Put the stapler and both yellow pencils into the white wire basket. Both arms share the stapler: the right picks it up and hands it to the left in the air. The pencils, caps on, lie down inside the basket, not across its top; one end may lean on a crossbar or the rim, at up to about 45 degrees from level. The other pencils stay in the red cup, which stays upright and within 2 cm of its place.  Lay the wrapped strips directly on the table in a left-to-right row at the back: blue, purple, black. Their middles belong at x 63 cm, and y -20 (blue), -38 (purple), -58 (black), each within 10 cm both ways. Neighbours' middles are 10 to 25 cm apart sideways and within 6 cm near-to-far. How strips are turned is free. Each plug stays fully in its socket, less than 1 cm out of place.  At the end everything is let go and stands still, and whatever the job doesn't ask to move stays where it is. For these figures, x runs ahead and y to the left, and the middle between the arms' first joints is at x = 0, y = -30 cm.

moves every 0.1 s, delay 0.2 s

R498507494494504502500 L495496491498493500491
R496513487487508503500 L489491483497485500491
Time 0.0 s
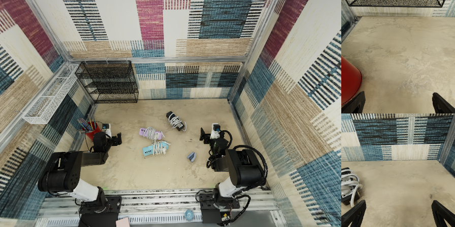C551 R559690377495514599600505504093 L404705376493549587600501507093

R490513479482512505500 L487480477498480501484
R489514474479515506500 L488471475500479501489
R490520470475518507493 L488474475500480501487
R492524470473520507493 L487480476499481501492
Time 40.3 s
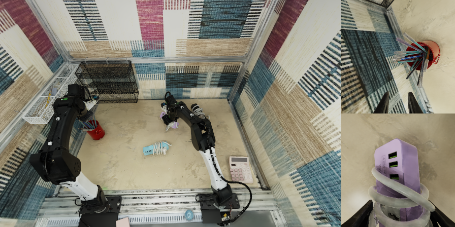C551 R497713409478592532582499558073 L375658377457581539572557461026

R523476533505516504490 L510539497489514493500
R516477524505512504490 L509530498491511495500
R508482520505508504490 L508528499492510496500
R502486516505505504490 L507527499492509496500
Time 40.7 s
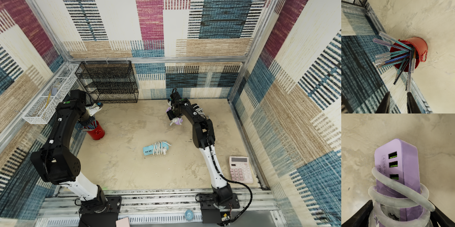C551 R506713419484592535590499543073 L377668375465587535571549449023

R498488517506503504490 L507529498492508496500
R498490516506503503490 L506528498492507496500
R498494514505502503490 L505528498492506497500
R497497511504502502490 L505526498492506497500
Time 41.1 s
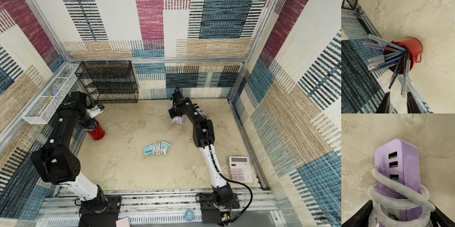C551 R509714423485591538592500538073 L378671375469589533569545443023

R497499508503501502490 L504527498492505497500
R498502507 L504528498492505497500
R498504507 L504529497492505496500
R497507507 L504529497491505496500
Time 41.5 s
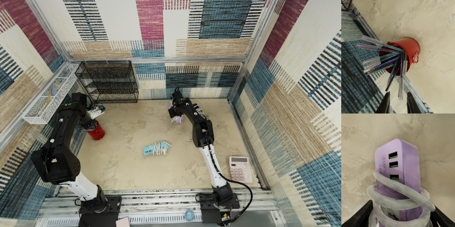C551 R508715424484591539593500538073 L379673374471590532568543441023

R498507507 L504526498492504497500
R498507507 L504525499492504497500
R498507506 L504524499493504497500
R498506505 L504524499493504497500
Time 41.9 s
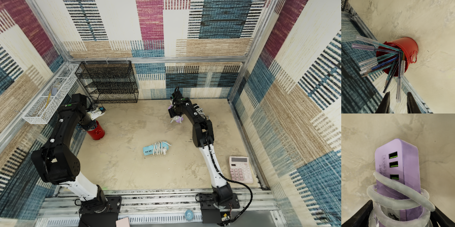C551 R508715425484591540593500538073 L378675373472591532568542440023

R498507505 L504524499493503498500
R498507505 L504523499493503498500
R498506504 L504520499493503498500
R499506503 L503512500496502498500
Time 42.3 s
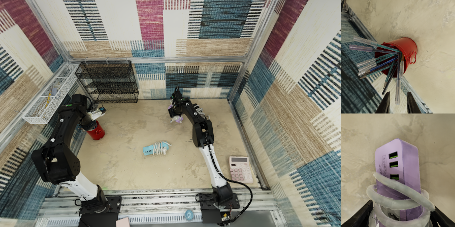C551 R508715425484590540593499537073 L379677373473591530568540438023

R499506502 L503504499
R499506500 L502500499
R499506500
R500506500
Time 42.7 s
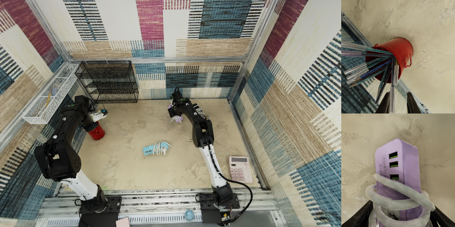C551 R507715426484589542593499537073 L379681373475593526567536435023

R500506499
R500506499
R500506499
R500506499
R500506499
R500506499
R500506499
R500506499
R500503499 L498498501500505504500
R500500500500500500490 L496498502501510508500
R500500500500500500521 L494498501501515511500
R500500500500500500521 L492496501502518513500
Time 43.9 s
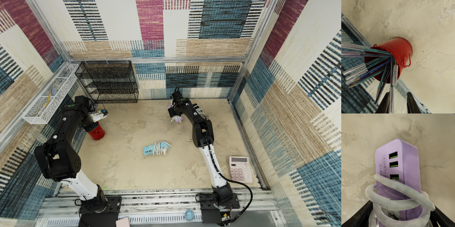C551 R507715427484589542593499537073 L379682373476593526566536434023

R499500500500500500519 L491491503503519515500
R500493498 L491490505504519515500
R502475493499500500500 L492491505504515513500
R503464487498500500500 L492493504504511510500
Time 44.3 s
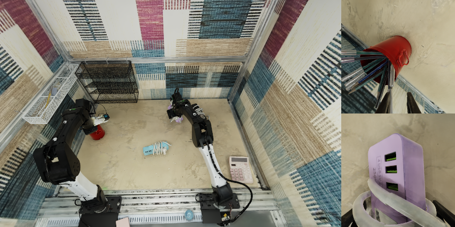C551 R508719427485589542593499537092 L379684371473592528551539423023

R503451485499499500500 L493493503504508509500
R502437485500498501500 L494493502503506507500
R497425483504492504500 L495492503503504506500
R495427489507492505500 L495492504504502505500
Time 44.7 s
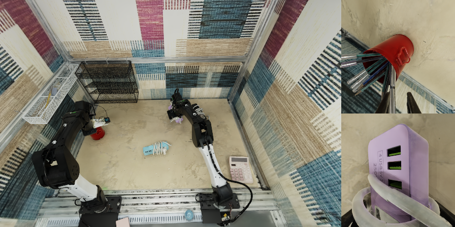C551 R508719425486591539593498537092 L378684371470590532538542418023

R490425485509486506500 L496492504504501504500
R487432479508481507500 L496492503503500503500
R486442469506475507500 L496492503503500503500
R485444464506472508500 L496492503503500503500
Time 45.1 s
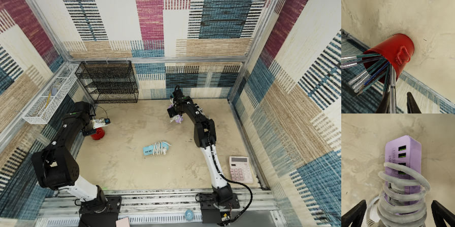C551 R508708421482590539591500542092 L378684371469589533535543417023

R482442463508471509500 L497492503503500503500
R480441463509470510500 L498494503503500502500
R480442463509470510500 L499497502
R480446462509469510500
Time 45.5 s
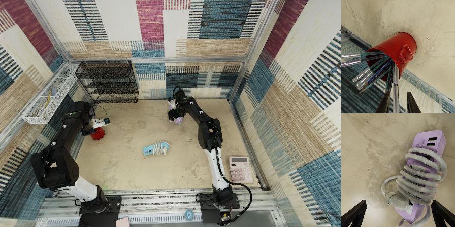C551 R506702410470590533579504561092 L377682371467588534534545417023

R480451459508469510500
R481456456508469510500 L500502499
R480459454508469510500 L500502499
R479462453508469511500 L500502499
